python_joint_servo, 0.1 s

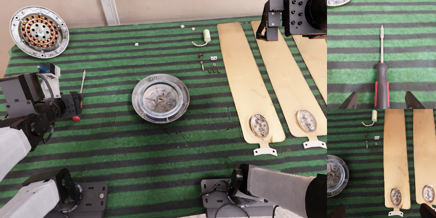R joints -13 76 98 -83 -6 -13, 276 -273 329, 50 0 -86, 2 -100 1, 95. L joints 11 56 20 -8 5 5, 278 267 86, 71 4 -70, 6 -100 0, 62. Camera -27 -20 587, 46 -2 -89, -3 -100 1
right.servo_j([-0.227, 1.322, 1.712, -1.445, -0.110, -0.219])
right.gripper.move(0.095)
left.servo_j([0.190, 0.984, 0.342, -0.135, 0.093, 0.082])
left.gripper.move(0.062)

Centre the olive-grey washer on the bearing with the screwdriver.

left.servo_j([0.179, 1.023, 0.287, 0.018, 0.088, 0.072])
